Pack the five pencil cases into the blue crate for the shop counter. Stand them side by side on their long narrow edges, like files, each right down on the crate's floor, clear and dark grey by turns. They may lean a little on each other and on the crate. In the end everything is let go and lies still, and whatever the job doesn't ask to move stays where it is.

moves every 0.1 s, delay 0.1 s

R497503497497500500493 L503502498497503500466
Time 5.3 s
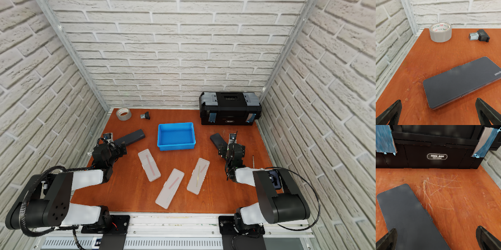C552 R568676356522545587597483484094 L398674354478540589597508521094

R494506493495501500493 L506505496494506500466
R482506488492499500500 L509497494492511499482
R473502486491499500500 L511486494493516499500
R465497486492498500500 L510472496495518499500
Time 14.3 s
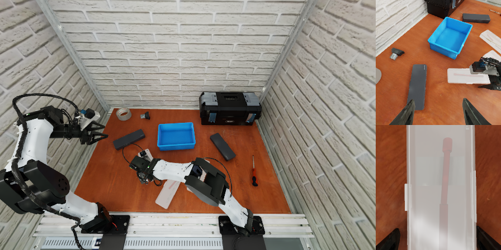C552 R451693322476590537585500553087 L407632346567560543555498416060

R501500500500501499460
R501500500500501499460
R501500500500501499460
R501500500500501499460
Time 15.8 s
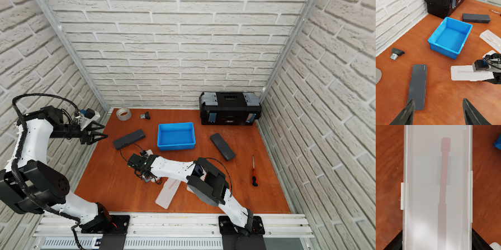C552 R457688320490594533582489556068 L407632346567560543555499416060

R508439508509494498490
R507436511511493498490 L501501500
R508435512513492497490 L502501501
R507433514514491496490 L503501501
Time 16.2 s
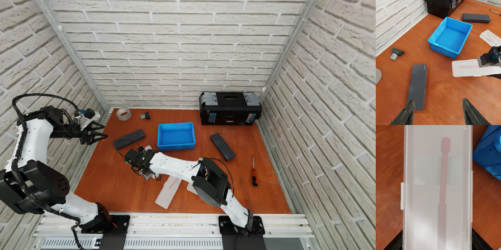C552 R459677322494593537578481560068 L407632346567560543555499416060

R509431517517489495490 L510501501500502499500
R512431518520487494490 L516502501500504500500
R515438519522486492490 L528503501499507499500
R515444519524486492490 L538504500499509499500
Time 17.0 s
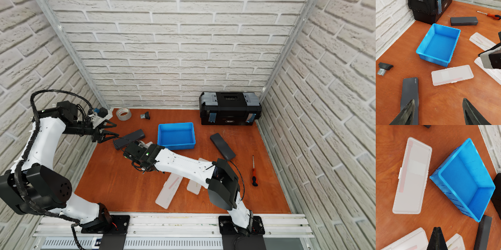C552 R467658330500578563554447566000 L422631346573560534543500410060

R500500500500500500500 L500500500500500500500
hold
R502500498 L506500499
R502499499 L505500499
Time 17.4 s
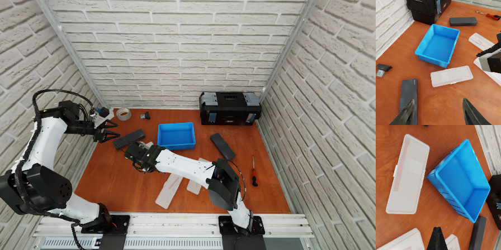C552 R467659331501577564552445565000 L422630346572560534543500410060

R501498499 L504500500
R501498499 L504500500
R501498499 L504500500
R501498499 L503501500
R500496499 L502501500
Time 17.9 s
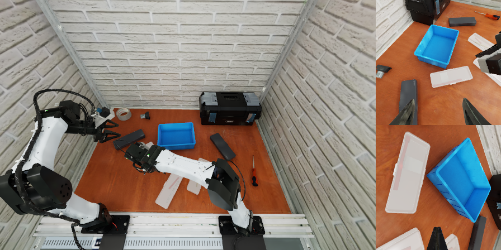C552 R468660331502577563551445566000 L423630346573560534542500409060

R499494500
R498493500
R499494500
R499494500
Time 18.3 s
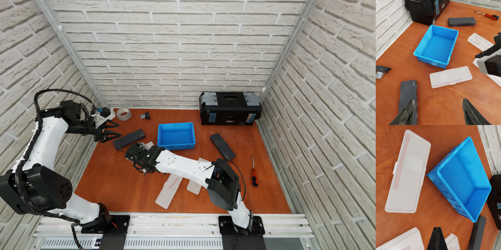C552 R468660331502577563551445566000 L424630346573560534542500409060

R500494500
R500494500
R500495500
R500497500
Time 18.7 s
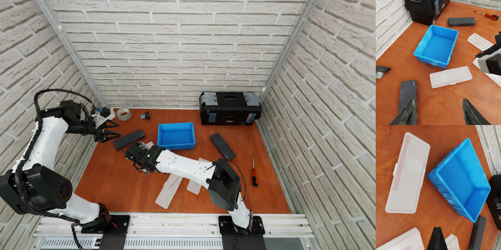C552 R468659331501577564552445566000 L424630346573560534542500409060

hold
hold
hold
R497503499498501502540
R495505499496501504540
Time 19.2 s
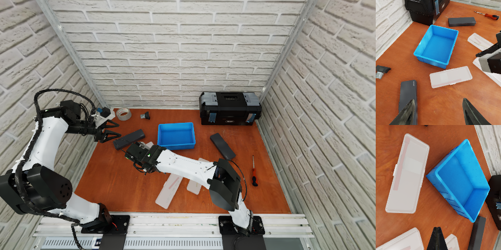C552 R468658331501577564552445566007 L424630346573560534542500409060

R491510500493503509540
R488515501490505513540
R484520503487508517540
R482526506485510518527
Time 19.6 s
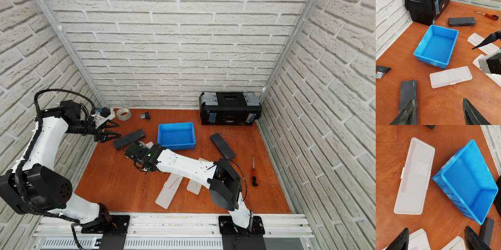C552 R466660330495580560557453568074 L424630346573560534542500409060

R480531507483510519510
R478536506481510520500
R477540507481509519500
R477542507482509518500
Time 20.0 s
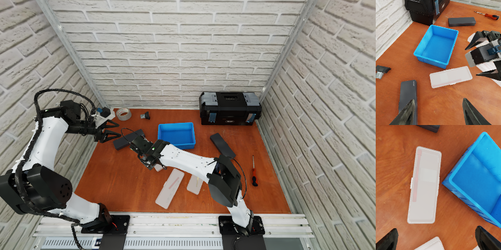C552 R462663333485586549570474566092 L424630346573560534542500409060

R481545506484508515500
R484547504486507512500
R488548502489505507500
R491547502492503505500
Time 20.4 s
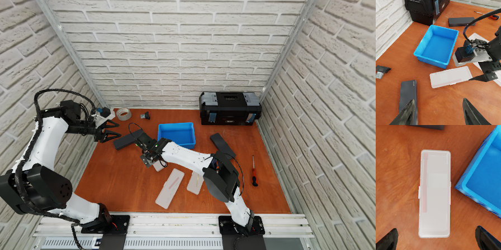C552 R459671336475588540578494562092 L424630346573560534542500409060

R493546501495502503500
R495545501496502501500
R495536502497501501500
R496534501497501500500
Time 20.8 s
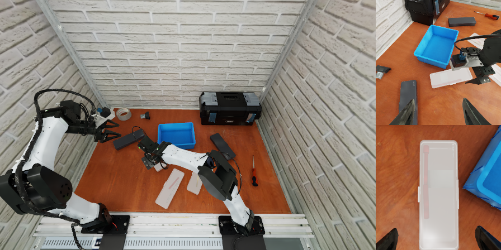C552 R458680336473589538579498561092 L424630346573560534542500409060

R498533500497501499500
R499534500497501499500
R500533500496501498500
R501532499496501498500
